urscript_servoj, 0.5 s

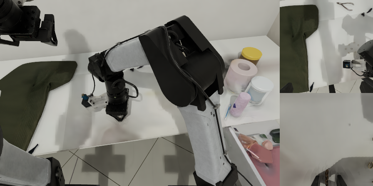R joints 44 117 81 -55 0 -45, 268 55 13, -1 -1 -100, 100 -3 -1, 25. L joints 13 77 98 -83 7 12, 279 243 305, 48 -1 -88, -1 -100 0, 94. Camera -130 -22 560, 68 1 -73, 1 -100 -1
servoj([0.7609, 2.0404, 1.4098, -0.9552, 0.0060, -0.7837]) # right
rq_move(189) # right
servoj([0.2301, 1.3444, 1.7160, -1.4566, 0.1171, 0.2037]) # left
rq_move(0) # left

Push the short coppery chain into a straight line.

servoj([0.7356, 2.0615, 1.4547, -0.9759, 0.0056, -0.8096]) # right
